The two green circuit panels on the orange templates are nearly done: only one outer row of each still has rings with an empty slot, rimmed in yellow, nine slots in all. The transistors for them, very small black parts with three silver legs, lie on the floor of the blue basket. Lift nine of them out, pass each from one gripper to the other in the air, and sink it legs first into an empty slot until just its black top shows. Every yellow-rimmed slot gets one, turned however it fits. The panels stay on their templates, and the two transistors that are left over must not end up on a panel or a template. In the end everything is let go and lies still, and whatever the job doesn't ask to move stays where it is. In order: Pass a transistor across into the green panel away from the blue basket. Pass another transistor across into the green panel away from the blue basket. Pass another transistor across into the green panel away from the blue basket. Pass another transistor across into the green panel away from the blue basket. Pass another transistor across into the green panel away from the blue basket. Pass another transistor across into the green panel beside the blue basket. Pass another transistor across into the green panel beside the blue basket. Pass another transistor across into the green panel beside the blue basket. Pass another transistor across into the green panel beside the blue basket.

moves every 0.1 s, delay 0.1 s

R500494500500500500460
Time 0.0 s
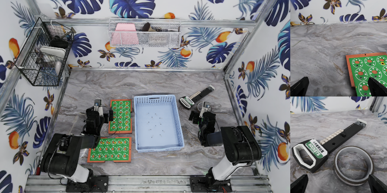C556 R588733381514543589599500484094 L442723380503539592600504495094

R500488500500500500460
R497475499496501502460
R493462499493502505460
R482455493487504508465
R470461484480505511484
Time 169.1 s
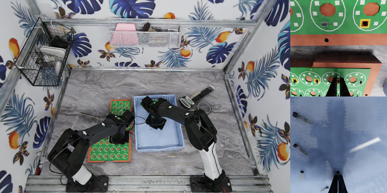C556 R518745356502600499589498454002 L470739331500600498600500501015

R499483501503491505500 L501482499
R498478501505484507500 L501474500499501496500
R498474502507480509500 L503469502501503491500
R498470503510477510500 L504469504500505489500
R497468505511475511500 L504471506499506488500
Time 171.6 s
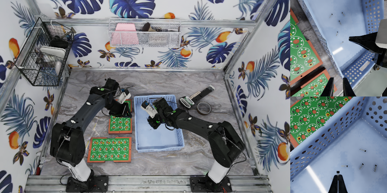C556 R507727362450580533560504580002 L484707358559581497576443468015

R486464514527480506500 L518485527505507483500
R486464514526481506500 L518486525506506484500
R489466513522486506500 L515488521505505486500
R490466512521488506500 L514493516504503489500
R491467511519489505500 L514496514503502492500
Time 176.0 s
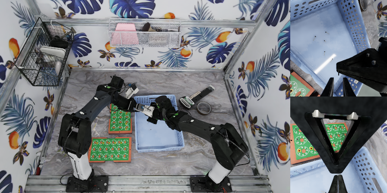C556 R499715369433559545530466589002 L496710366571570497563434458015

L506504503504501498500
L506503503504501499500
R501502499 L505501503504501499500
R501502499 L504499504503501499500
R501502499 L502500503
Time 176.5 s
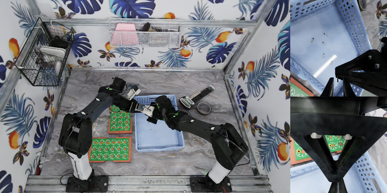C556 R499714369433558545530466589002 L497711366572569498561435455015

R501502499 L501500503
R501502499 L501500502
R501502499 L501500503
R501502499 L501500502
R501502499 L501500502
L501500502
L501500502
L501500502
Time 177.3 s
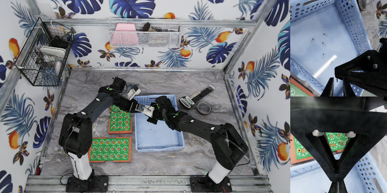C556 R499715369433559545530466589002 L498711366572569498561435455015

L501500502
hold
hold
hold
hold
L500501500
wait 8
L500501500500500500495
L500501500500500500495
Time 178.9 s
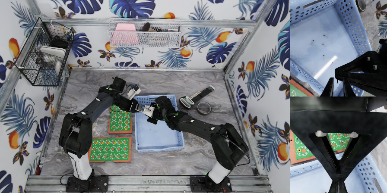C556 R499715369433559545530466589002 L498711367572569499561435454014

L500501501500500500494
L500500501500500500495
L500500501500500500495
L500500501500500500495
L501499500
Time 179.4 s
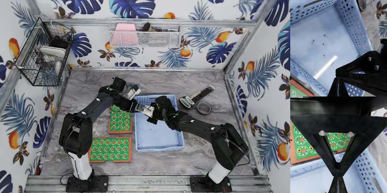C556 R499715369433559545530466589002 L498712367572569499561436454002

hold
hold
R500500500500500500528 L500499500500500500506
R500500500500500500528
R500500500500500500517
hold
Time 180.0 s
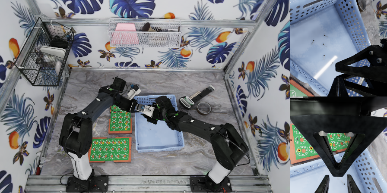C556 R499715369433559545530466589029 L498712367572569499561436454002

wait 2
R502498499500500500495 L497496500
R504496497500500500495 L493493500
R507495496496503500492 L489492501497496502500
R509497495491505500492 L487490502494493503500
R511502495484510501492 L484489506490488505500
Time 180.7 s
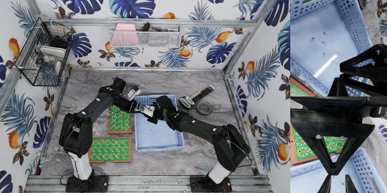C556 R500712368432558546531467589019 L497712365571570496562435456002

R512505496479513501493 L481490509487484508500
R511505498476516501495 L480494511485481510500
R511504499476518502500 L480500510483479511500
R510507498475519501500 L479505510482478511500
R510513497475520500500 L479505511482477511500
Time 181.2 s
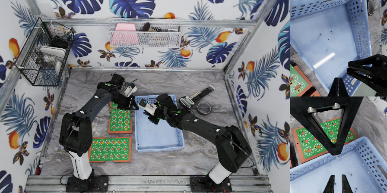C556 R503713367437566542544486589013 L494709368566575498572435474002

R509515497475521499500 L480504513483476511500
R508518498475522499500 L480503514483476512500
R506522497474522498500 L481503513484476512500
R506526497474522497500 L480504513484475512500
R505526496474523497500 L480505512484475512500
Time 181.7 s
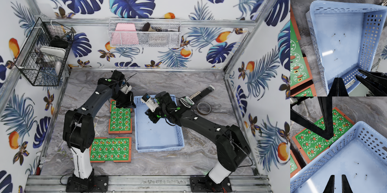C556 R505714366445575538566511574013 L490711373557582498582443506002

R505525496475523497500 L480506513484474512500
R504524495476523497500 L480506513485474512500
R502524494477523496500 L480506512486474512500
R502524493477523495500 L480506512486473512500
R502524493478524495500 L480506513487473512500
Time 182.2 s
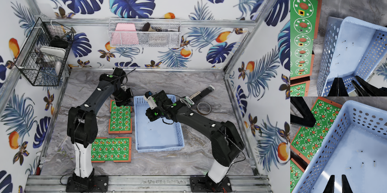C556 R506719365454583531582527550013 L487713377548588498582456536002

R503524493478524494500 L480506513487472512500
R503524493479525494500 L480507512488472512500
R503524493479525493500 L480507511488472513500
R504524493480525493500 L480507511489472513500
R504524492480526492500 L480507511489472513500
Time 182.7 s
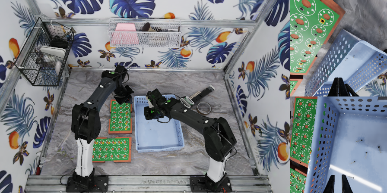C556 R505723365463590525593533519013 L484715383539592500573470562002

R505524492481526492500 L481508509490472513500
R505524491482526491500 L481509508490472513500
R506525491482526490500 L482509508490471513500
R506525492482527490500 L482509508491471513500
R507525492483527489500 L482509508492471513500
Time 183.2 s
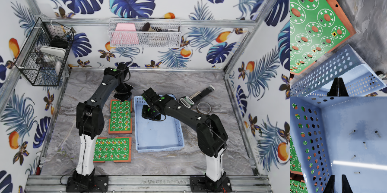C556 R504726364472594518595530488013 L481718388530596500556482581002

R508525490484527488500 L482510506492471513500
R508524489484527488500 L483510505493471513500
R509524489485527487500 L485511504493471513500
R510524490485527487500 L485512502494471514500
R511524490485527486500 L487513502494471514500
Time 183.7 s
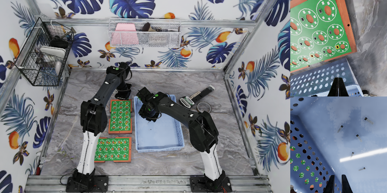C556 R503730364483598510586520453013 L478723393518598502527493596002

R511524489486528485500 L486514500495471514500
R511524488488524486500 L487514499496474513500
R512525487489520486500 L487514498496478512500
R513524487491513488500 L488513498497484509500
R512522490493508489500 L490512499498489507500
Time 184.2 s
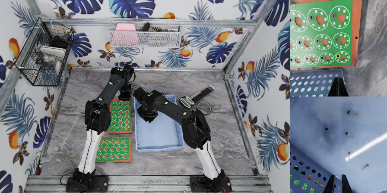C556 R503734365490599505572511432012 L478728394509600501504498600002

R511520490494504491500 L490510499498493506500
R510521491495502491500 L491511499499495506500
R510523491495501491500 L491513499498496506500
R510524491495501491500 L491512498498496505500
R510524491495501492500 L492510498498496505500
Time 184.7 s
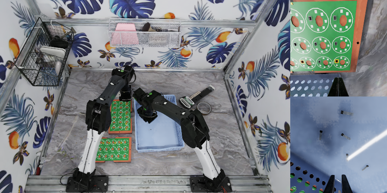C556 R503736364492600504569509428012 L477731395507600502499498600002

R510525491495500492500 L492509497498497505500
R510523490495500492500 L492507497498497505500
R510521491495500492500 L491507496498497505500
R510520491495500492500 L491507495498497505500
R510520491495500492500 L491506495497497505500
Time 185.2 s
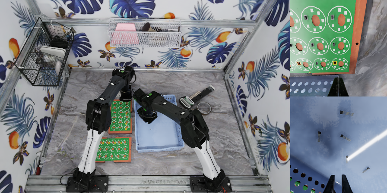C556 R503737364492600504569509428012 L477733395507600502499498600002

R510520490495500492500 L491503496498497505500
R510520490495500492500 L492501497499497505500
R510520490495500492500 L491501497499497505500
R510520490495500492500 L491501497499497505500
R510520490495500492500 L491501497498497505500
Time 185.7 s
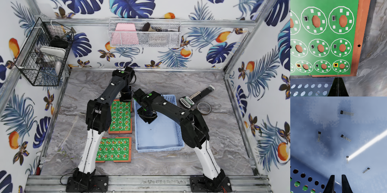C556 R503737364492600504569509428012 L477733395507600502499499600002

R509518491495500492500 L491501496498497505500
R508514492496500493500 L491501496498497505500
R508512492496500494500 L491501496498497505500
R507510492496500494500 L491501496498497505500
R507510492496500494500 L491501496498497505500
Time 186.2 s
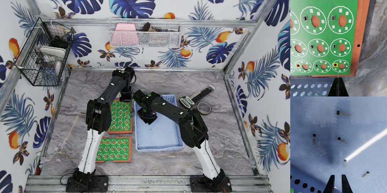C556 R504740364494600503569506428012 L477733395507600502498498600002

R507510492496500494500 L492501496498497504500
R507510492496500494500 L494501497499498503500
R507510493496500494500 L497500499
R506508494497500495500 L498500499
R504503497499500497500 L498500499
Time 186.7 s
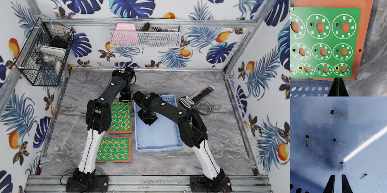C556 R505742362497600500569501428012 L476733395504600501496499600002

R502499499 L498500499
R502498499
R502498499
R502498499
R502498499
R502498499
R502500500 L500503499
R502502501501500498500 L500505500499500500500
R501503501 L500506499
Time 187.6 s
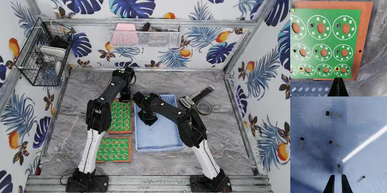C556 R506742362499600500569501428012 L475734395503600501496500600002

R501504501 L500507500498500500500
R501505500499500499500 L500507500
R501506500 L500506500
R501506500 L501502500
R501506500
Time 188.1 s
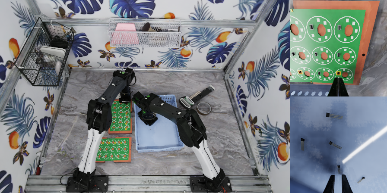C556 R506743362500600501569501428012 L475736394502600499496502600002

R501505500
R501505500
R501504500
R500503500
hold
hold
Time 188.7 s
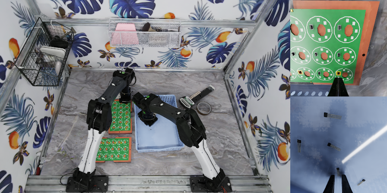C556 R506744362500600500569500428012 L475735394503600499496501600002

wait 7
R500500501 L500502500
R501501501500500499500 L500505500
R501502501 L500505500
R501503501 L500506500
L500506500499500501500
R501502501 L499506499
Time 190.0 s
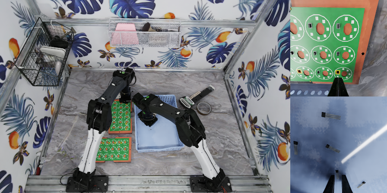C556 R506745362501600499569499428012 L475736394503600499496501600002

L499506500
L499505499
L499505499
L500504499
L499504499
L499504499
L499504499
L499504499
L499504499
L499504499
L499504499
L499504499
L499504499
L499504499
L499504499
L499504499
L499503500
L500503500
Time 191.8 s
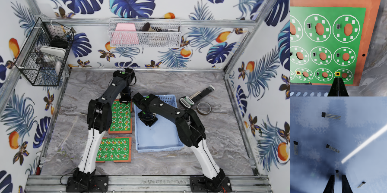C556 R506745362501600499569499428012 L475737394503600498496502600002

L500502500
hold
hold
hold
R501501499500500500495 L500501500
R500500500500500500495 L499503500
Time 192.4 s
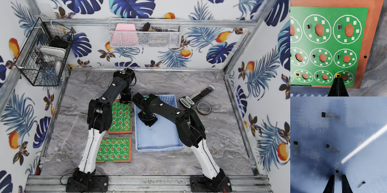C556 R507745362501600499569498428010 L475737394503600498496502600002

R500500500500500500495 L499504500
R499500502501500501495 L500505501
R498500502 L500503501
R497500503 L500502501
R497500502 L500502500
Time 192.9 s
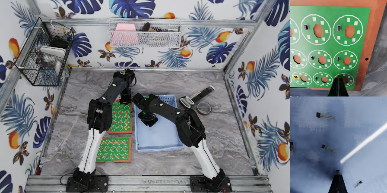C556 R507745361502600498569497428002 L475739394502600497496503600002

R497500503
R497500502501500501506
R497500503
R497500503
R497500503
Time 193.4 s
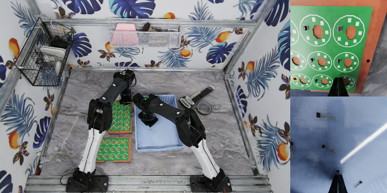C556 R507745361502600498569497428002 L475739394502600497496503600002

R497500503
R497500503
R497497503 L500499501501500500515
R497494503 L500499501501500500515
R497491503502495503500 L500494502501500499510
R497488503504491505500 L500488503
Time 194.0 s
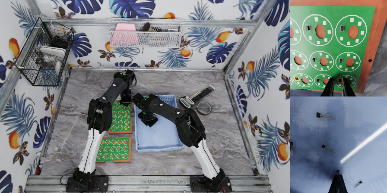C556 R507745361502600498570497428002 L475739393502600497496503600015

R496486503506485507500 L500483503502505497500
R496483503507481508500 L500477503502509496500
R494480504508478509500 L500473502502516493500
R494478503508476510500 L501469502502521490500
R494475503509475510500 L502467500503524488500
